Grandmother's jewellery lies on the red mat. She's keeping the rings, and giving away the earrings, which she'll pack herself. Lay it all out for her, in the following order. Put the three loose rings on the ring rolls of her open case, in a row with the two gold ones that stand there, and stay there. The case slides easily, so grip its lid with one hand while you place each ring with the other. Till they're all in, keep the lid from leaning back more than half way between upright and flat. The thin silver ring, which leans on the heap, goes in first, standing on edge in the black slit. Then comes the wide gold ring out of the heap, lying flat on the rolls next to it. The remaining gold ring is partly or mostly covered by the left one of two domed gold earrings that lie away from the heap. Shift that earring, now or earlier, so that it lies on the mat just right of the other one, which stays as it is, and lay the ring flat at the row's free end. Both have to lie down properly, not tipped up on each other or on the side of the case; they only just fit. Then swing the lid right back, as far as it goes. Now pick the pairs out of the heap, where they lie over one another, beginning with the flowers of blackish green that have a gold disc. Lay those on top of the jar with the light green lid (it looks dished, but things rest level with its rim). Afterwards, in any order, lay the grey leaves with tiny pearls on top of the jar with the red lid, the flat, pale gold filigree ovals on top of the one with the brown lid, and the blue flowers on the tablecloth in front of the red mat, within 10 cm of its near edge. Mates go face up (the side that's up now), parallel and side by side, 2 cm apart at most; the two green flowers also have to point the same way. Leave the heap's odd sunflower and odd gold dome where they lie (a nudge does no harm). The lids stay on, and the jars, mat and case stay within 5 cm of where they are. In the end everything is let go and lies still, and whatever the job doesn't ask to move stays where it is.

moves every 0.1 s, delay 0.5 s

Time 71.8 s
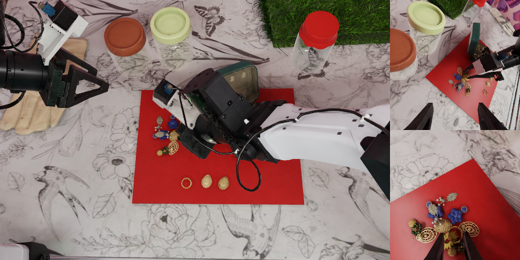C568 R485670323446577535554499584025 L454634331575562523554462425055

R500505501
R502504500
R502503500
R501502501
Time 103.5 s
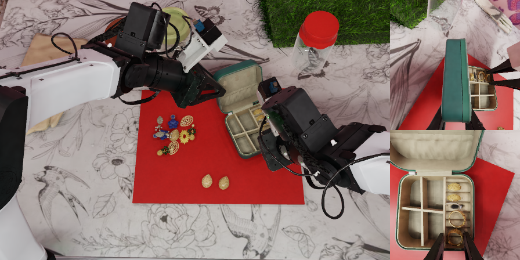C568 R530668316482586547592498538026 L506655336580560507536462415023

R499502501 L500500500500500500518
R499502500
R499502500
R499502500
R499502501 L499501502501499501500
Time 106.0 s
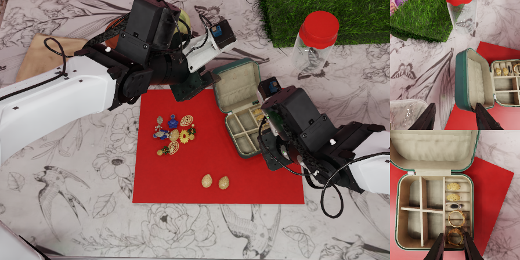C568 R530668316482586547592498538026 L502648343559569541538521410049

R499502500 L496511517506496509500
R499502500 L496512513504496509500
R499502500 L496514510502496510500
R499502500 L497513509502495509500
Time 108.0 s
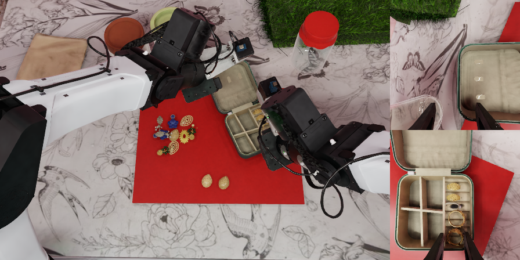C568 R530668316482586547592498538026 L501659350534577553534543416049

R499502500 L498512499497498502500
R499502500 L498512499497498502500
R499502500 L498512499497498502500
R499502500 L498512499497498502500
R499502500 L497511499497498503500
R499502500 L495509498497498503500
R500502500 L494507497498499503500
R500502500 L494506497498499503500
R499502500 L495506496498499503500
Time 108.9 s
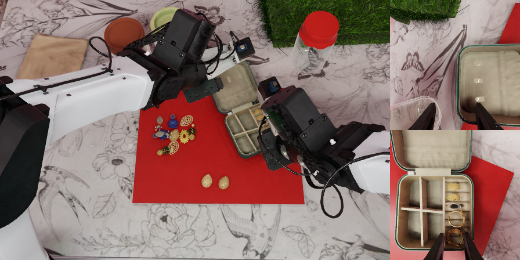C568 R530668316483586547592498538026 L502660350535577553534542416049

R499502500 L495506496498499503500
R499502500 L496505497
R499502500 L496505497
R499502500 L497505497
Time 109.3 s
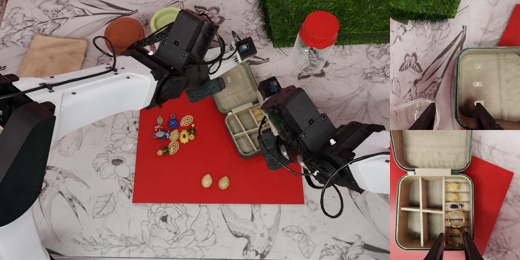C568 R530668316483586547593498538026 L503661350535578552535541416049

R499503500 L497505497
R499503499 L497505497
R498503498 L498504497
R498503499 L498504497
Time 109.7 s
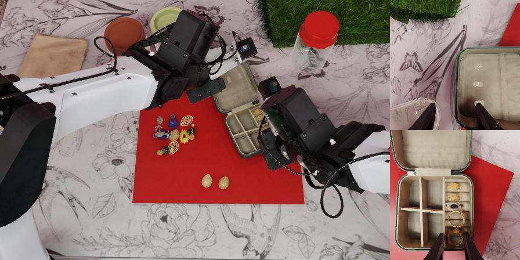C568 R530668316483586547593498538026 L502661350534578553535542416049

R498503499 L499490497501501499500
R499503499 L499475498504501497500
R498503498 L499469497505501496500
R498503498 L500464496506501495500
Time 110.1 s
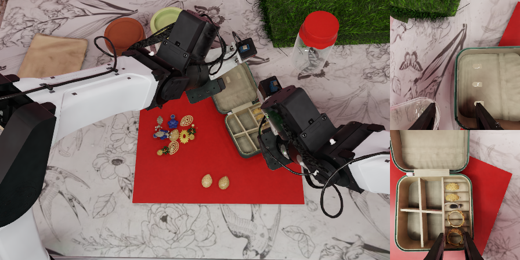C568 R530668317483586548593497537026 L502661350533578553535542416049

R498503497 L499463492505502495500
R498503497 L498462490504503494500
R497496497500498502500 L490471476498504495475
R497490498501498503500 L482481463492506496475
R497487498502498504500 L477485456488507495488
R497484498503498505500 L479483455487508493500
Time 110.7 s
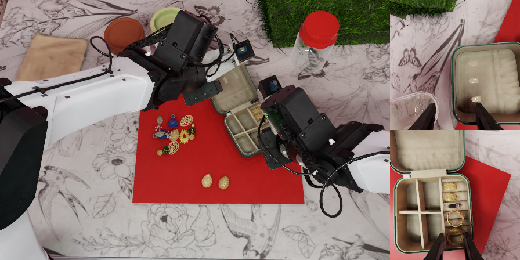C568 R530668317484586549593497537026 L500660348532580551534541415049

R498479496505498506500 L483483457488508491500
R498476495506498507500 L487486457489508490500
R502476491507498508500 L489493459491508490500
R505476488508498509500 L491497461492508490500
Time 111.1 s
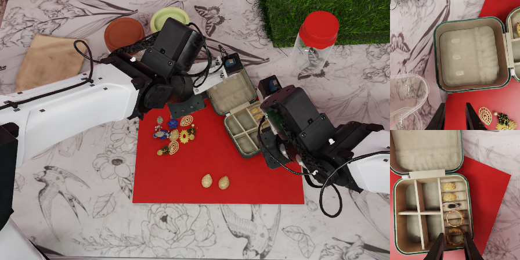C568 R530668317484586549593497537026 L492661338528586542532533411025

R512484480507498508500 L497497473497507489500
R516490475506498508500 L503495485502506488500
R516493476505498507500 L509493497506505487500
R512493479504498506500 L512491505508504487500
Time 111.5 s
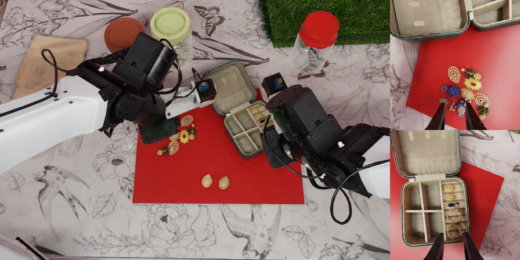C568 R531663317481583552593498537026 L481663322527594523528515405025

R503490490504497506500 L516489512509503488500
R497490497504498506500 L517488515508502489500
R492491502503497505500 L521481521510502488500
R489489505503497505500 L523476525511502488500
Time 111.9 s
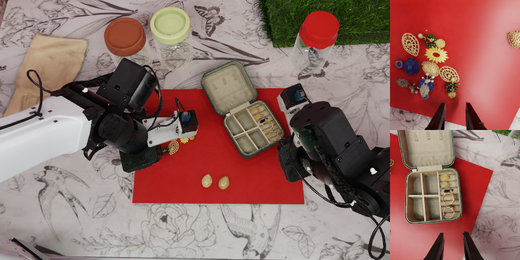C568 R536660310478579557593500537026 L473670308526596508525502403025

R489489505503497505500 L522477525511502488500
R489489505503497506500 L522477524511502489500
R488487505504497506500 L521479522510502489500
R488486505504497506500 L520479521510502489500
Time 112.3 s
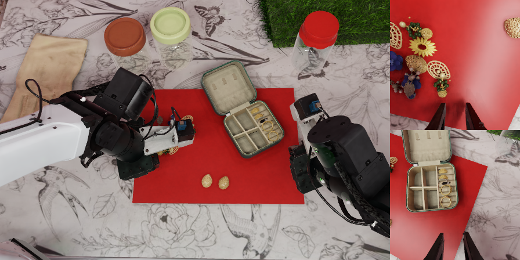C568 R539659307476577559593501537026 L472672306527596507524500403025

R488486504504497506500 L520479521510502489500
R489486505504497506500 L520479521510502489500
R489487505504498506500 L518481519509502490500
R491488504503498505500 L513484514507502493500
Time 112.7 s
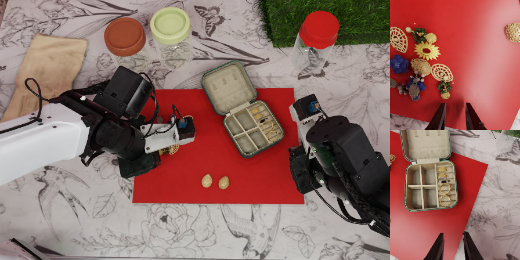C568 R539660307477578558593501537026 L473672307528596508524501403025

R494491502502498504500 L508488509505501495500
R497495501 L503492505503500497500
R499499499 L501496502
R500501499
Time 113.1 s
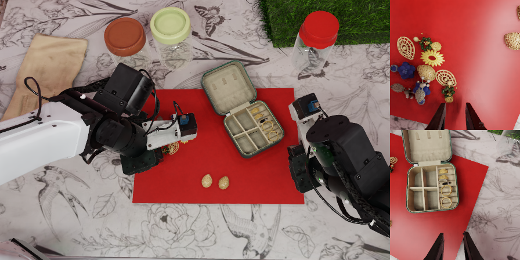C568 R538658308475576559593502537026 L476670310533594511523503403025

R501502499 L498502499
R501502499 L498501499
R501502499 L498502499
R501502499 L499502499
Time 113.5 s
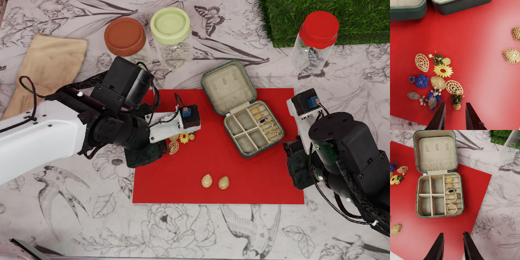C568 R536656308471574561592505539026 L478667312538591514522506403025

R502502500 L499502499
R501502499 L499501499
R501502499 L499501499
R501502499 L499501499
R502502500 L499501499
R502502500 L499501499
R501501499 L499501499
L499501499
hold
R502501500 L497505499499501502500
R501502500 L495508499499502502500
R501501499 L495512499498502503500
L496516499496501504500
L497517498495501504500
L498515499496501503500
L499512501497501503500
L500510502498501502500
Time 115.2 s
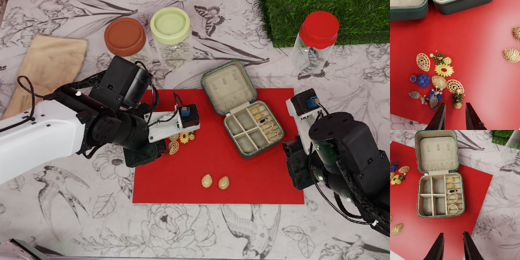C568 R536656308470574560592505539026 L477667313538592514522506403025

L500510502498500502500
L499510501498500502500
L500508502
L500506503
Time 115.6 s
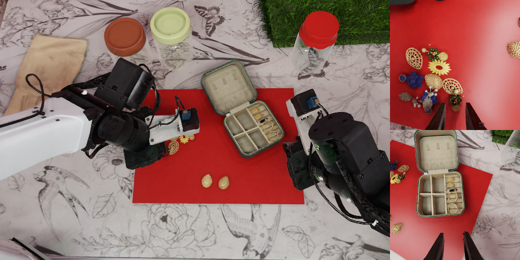C568 R536656308470574560592505539026 L477671312535593510521502402025

L501504503
L501504503
L500504503
L500504503
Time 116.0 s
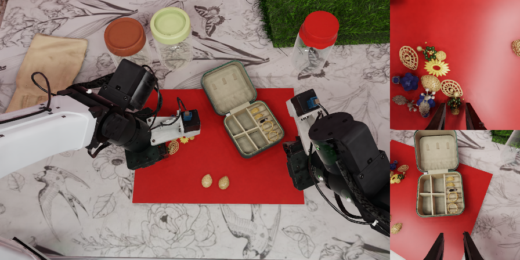C568 R536656308471574560592505539026 L476673311533594508521500402025

L500503502
L500502502
L500502501
hold
